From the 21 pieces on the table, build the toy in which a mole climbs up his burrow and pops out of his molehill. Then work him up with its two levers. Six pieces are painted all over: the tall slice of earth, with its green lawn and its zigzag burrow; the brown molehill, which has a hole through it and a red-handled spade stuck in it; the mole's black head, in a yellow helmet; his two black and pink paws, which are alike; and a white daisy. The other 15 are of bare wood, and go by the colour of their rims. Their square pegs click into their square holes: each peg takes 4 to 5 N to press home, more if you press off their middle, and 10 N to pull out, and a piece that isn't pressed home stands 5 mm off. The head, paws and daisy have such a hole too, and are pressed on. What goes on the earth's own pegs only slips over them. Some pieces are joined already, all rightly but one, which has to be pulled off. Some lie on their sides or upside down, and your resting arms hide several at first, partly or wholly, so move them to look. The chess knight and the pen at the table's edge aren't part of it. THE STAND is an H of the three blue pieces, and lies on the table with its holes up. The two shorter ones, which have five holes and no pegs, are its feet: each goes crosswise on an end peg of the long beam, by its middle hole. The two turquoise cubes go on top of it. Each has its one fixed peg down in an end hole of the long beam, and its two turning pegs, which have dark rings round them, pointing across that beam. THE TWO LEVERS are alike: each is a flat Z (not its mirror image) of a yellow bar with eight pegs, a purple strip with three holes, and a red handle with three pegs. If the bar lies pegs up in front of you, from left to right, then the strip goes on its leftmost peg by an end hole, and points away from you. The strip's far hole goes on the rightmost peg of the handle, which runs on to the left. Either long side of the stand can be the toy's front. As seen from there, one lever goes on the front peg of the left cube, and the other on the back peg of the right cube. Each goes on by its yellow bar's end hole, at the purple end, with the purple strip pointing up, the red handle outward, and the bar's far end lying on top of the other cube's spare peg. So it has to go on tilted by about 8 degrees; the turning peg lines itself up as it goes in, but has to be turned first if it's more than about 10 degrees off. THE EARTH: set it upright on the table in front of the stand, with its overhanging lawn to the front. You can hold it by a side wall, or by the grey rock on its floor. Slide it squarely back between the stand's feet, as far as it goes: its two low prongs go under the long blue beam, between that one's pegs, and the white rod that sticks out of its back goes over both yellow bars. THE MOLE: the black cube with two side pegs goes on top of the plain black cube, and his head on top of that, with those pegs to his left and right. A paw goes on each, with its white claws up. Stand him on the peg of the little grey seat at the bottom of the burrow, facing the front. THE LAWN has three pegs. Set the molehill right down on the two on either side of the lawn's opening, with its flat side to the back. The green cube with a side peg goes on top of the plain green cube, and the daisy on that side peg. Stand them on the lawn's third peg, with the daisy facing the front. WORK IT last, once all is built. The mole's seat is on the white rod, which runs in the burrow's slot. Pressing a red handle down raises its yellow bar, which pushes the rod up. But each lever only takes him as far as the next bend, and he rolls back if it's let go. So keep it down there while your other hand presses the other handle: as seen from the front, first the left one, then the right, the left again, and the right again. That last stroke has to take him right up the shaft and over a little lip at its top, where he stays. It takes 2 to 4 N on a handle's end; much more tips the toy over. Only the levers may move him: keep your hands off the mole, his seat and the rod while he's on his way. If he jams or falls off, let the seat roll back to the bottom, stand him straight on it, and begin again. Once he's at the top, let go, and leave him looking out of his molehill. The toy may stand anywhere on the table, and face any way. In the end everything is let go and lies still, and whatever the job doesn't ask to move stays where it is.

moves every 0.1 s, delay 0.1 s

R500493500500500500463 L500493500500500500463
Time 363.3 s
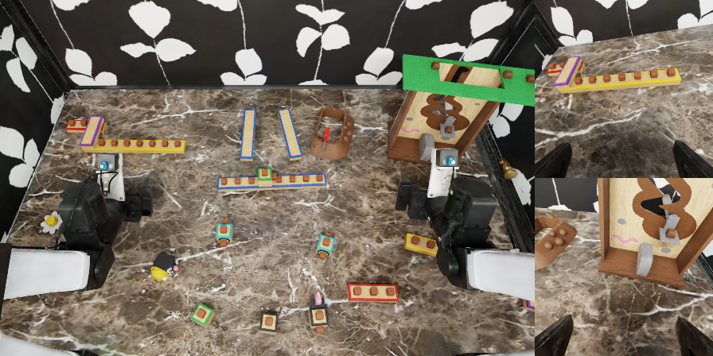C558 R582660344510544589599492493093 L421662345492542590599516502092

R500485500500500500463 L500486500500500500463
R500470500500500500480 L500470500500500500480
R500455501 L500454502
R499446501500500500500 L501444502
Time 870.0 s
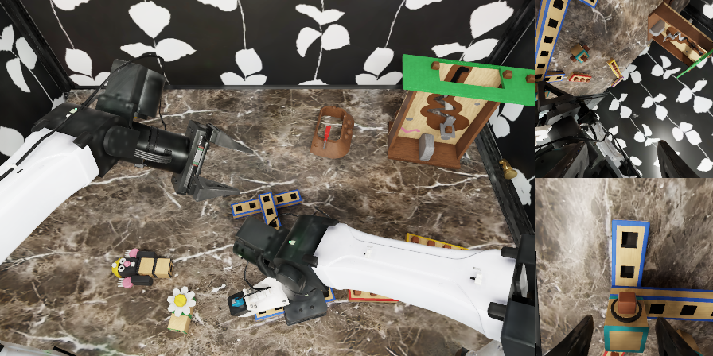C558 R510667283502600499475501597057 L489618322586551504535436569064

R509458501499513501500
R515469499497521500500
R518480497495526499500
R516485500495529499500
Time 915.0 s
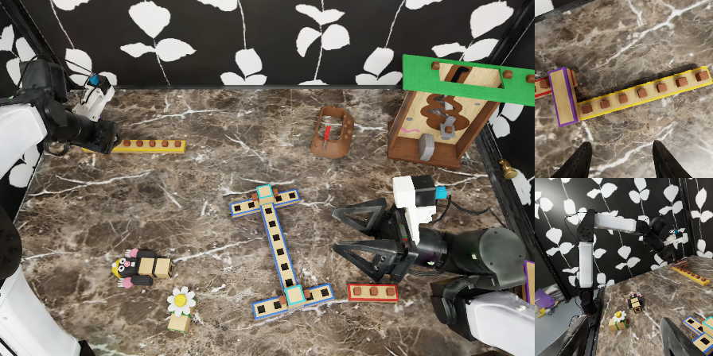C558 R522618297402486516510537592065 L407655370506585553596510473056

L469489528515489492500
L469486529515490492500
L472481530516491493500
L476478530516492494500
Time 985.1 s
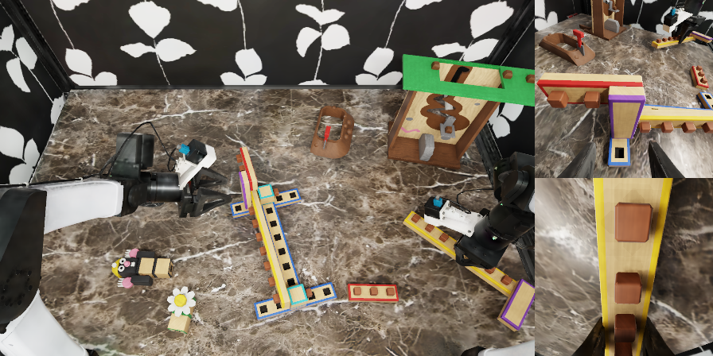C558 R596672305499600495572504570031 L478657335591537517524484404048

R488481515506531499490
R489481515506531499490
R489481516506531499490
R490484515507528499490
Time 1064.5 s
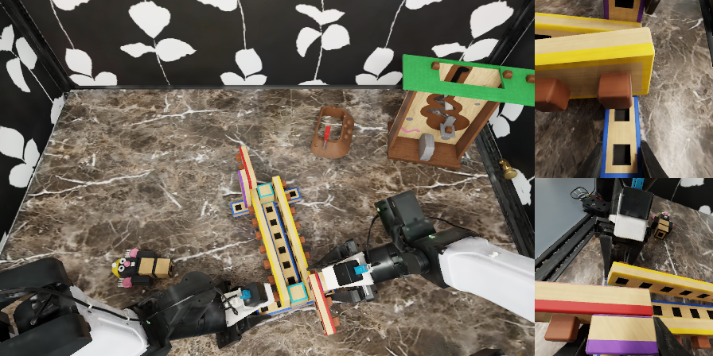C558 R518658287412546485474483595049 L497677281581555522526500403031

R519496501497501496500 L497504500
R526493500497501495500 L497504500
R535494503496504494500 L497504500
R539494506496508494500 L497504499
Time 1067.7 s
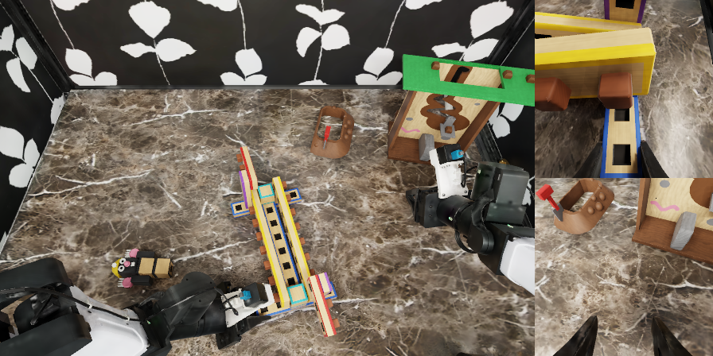C558 R577658335485568572599508513049 L497678281581555521526500403031

R531501511497523492500 L498501501
R529502509497520493500 L498501501
R527502506498518493500 L498501501
R526502505498517493500 L498501501
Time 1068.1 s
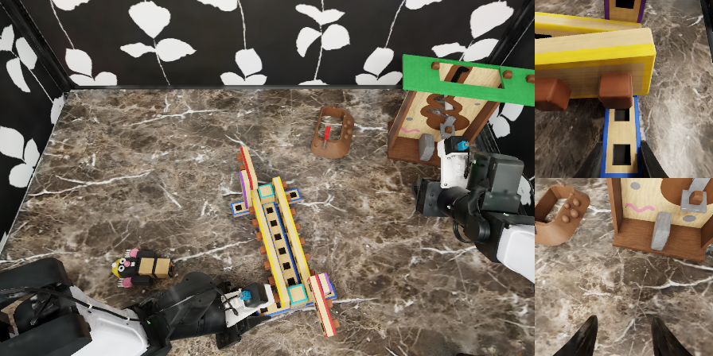C558 R581659339495569572600508499049 L497678281581555521526500403031

R525502504497516492500 L498501501
R524501506498516492500 L498501501
R523500504498514492500 L498501501
R522502502497514493500
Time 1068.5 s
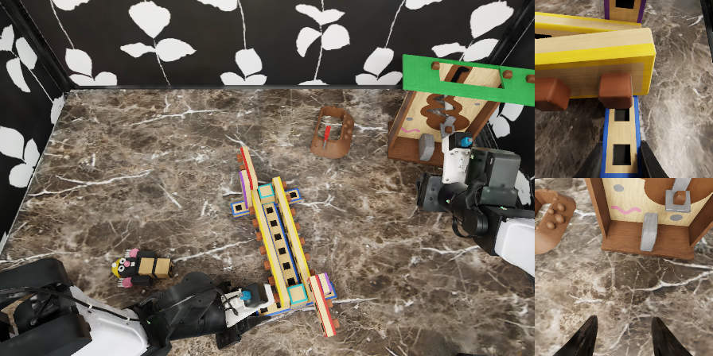C558 R583659341501570571599507491049 L497678281580555521526500403031

R521501500497512493500
R519502499498510493500
R517502497497509493500
R517503497497508493500
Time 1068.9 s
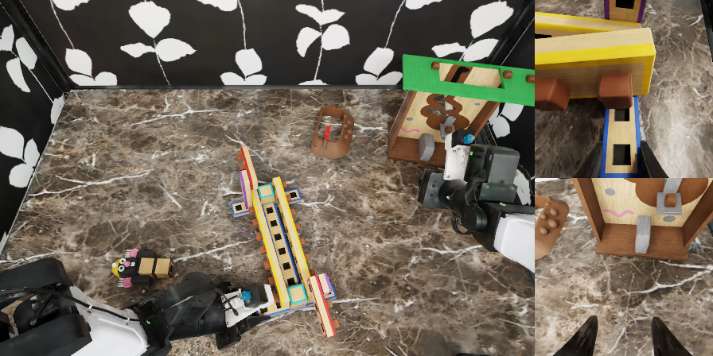C558 R584658342504570571599507488049 L497678281580555521526500403031

R517503497497508493500
R517503497497508493500
R516503497497508493500
R517503497497508493500
R515502497498508493500
R514502497498507493500
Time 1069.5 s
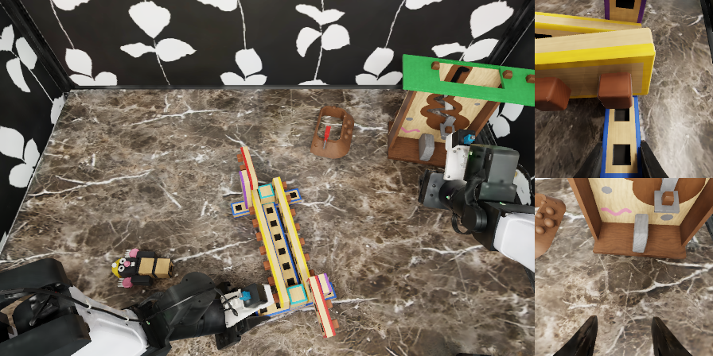C558 R585659341505571571599506486049 L497678280580556521526500403031

R514501498498507494500
R513501498498506494500
R513502498498506494500
R513502498498506494500
R513502497498506494500
R513501498499506494500
R513501498499506494500
R513501498499506494500
R513501498499506494500
R513501497499506494500
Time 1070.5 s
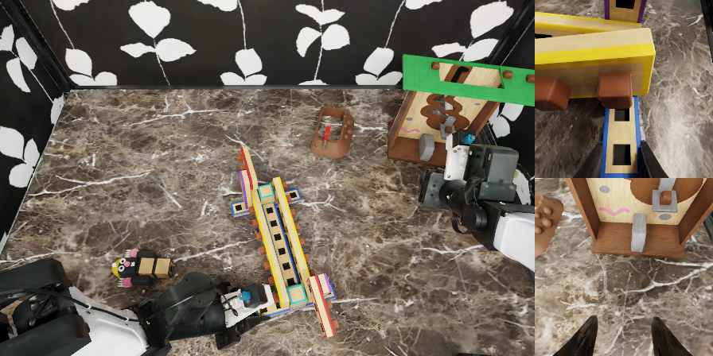C558 R585659341506571570599506485049 L497678280580556521526500403031

R512501498499506495500
R509501498499505496500
R508501498499504496500
R507501498499503497500
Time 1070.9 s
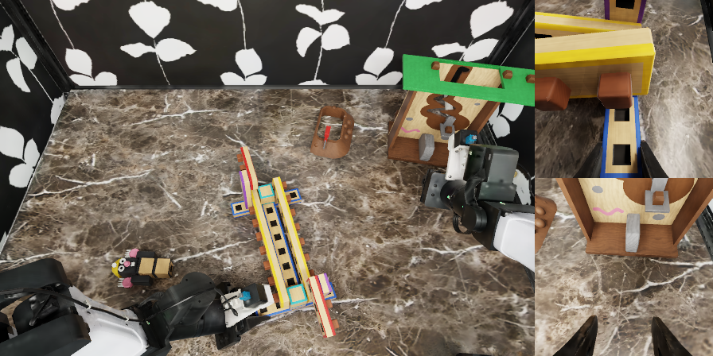C558 R587659341509571570599504483049 L497678280580556521526500403031

R506501498499503497500
R506501498499503497500
R506501498499503497500
R506501498499503497500
R506501498499503497500
R506501498499503497500
R505501498499502498500
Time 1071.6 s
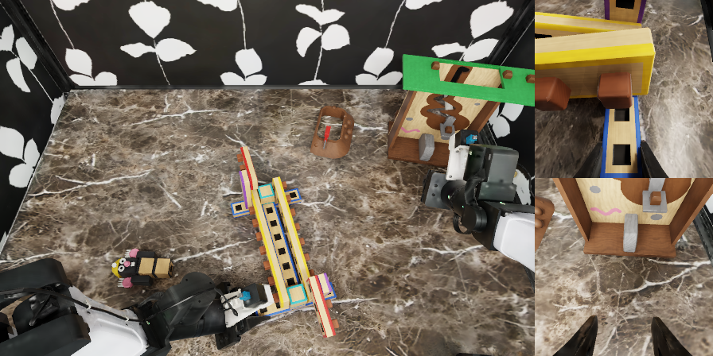C558 R587659341511571570598503482049 L497678280580556521526500403031

R503501499
R502501499
hold
hold
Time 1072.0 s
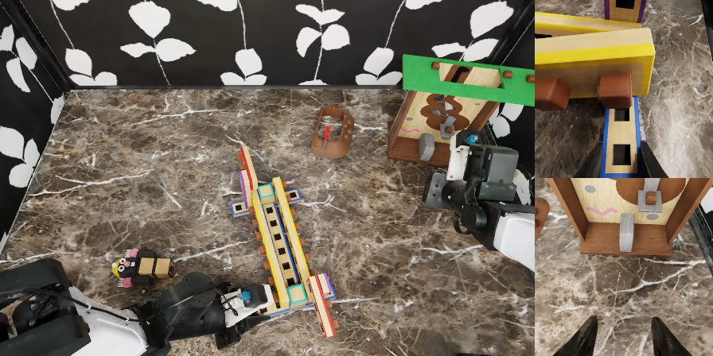C558 R588659341512571569598501481049 L497678281580556521526500403031

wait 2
L497498499499500500490
L494495498498500500490
L497492501495497500490
L501491505493495500490
L504495511494490500490
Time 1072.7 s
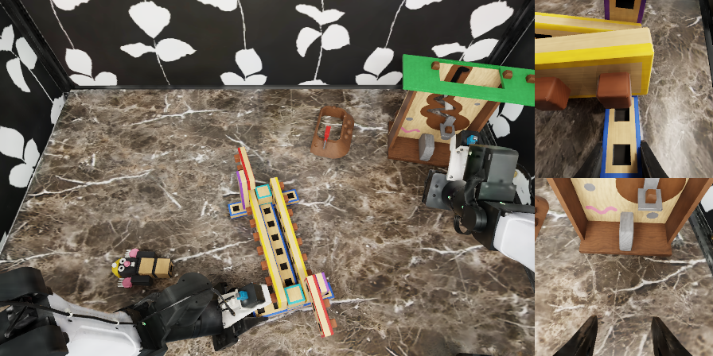C558 R588659341513571569598501481049 L496677280580556521527498404031

L507499515495487501490
L507502518497483501490
L507505520497481502490
L508505521498480502490
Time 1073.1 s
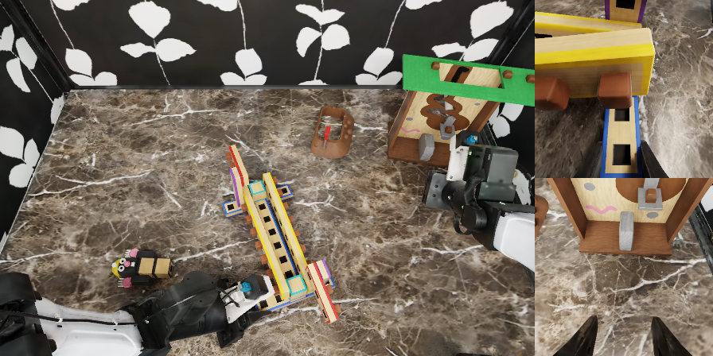C558 R588659341513571569598501481049 L497675282578557527535496406031

L508504523498478502490
L508504525498476501490
L507504526498475501490
L507504527499475501490
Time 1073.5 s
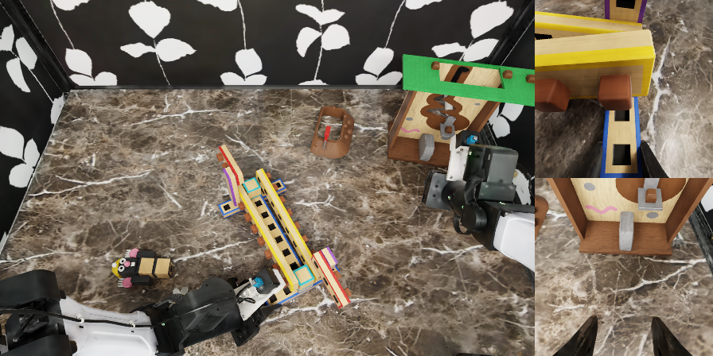C558 R588659341513571569598501481049 L502675285573557537548496412031

L507504528499475501490
L506505528499475502490
L506505528499476502490
L505505528499476502490
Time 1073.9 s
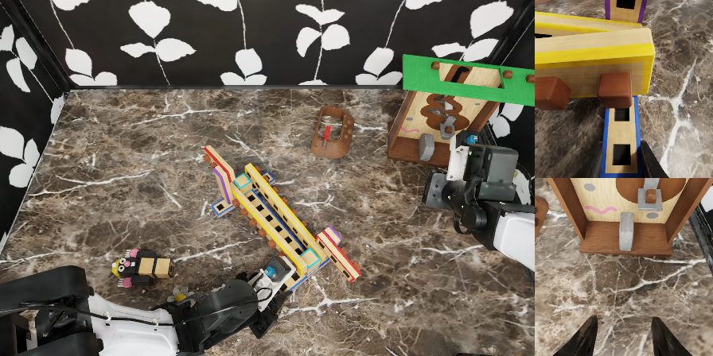C558 R588659341513571569598501481049 L507675291566556549563495422031

L504506528500476503490
L503507528500476503490
L502507528500477504490
L502507528500477504490
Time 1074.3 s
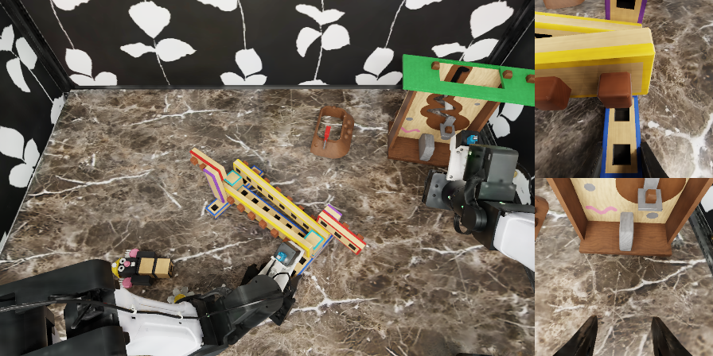C558 R588659341513571569598501481049 L511674298557556561576494435031

L501507529500477504490
L500507529501477505490
L499508529501477505490
L498508529501477505490
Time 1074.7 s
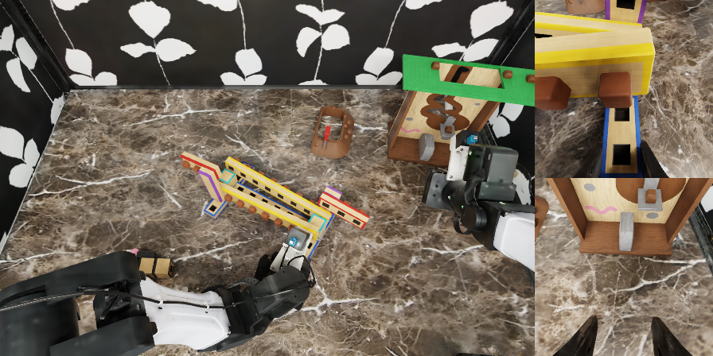C558 R588659341513571569598501481049 L516674306546556569586493449031

L497508529500477505490
L496507530500477505490
L496507530500477505490
L494508532500477506490
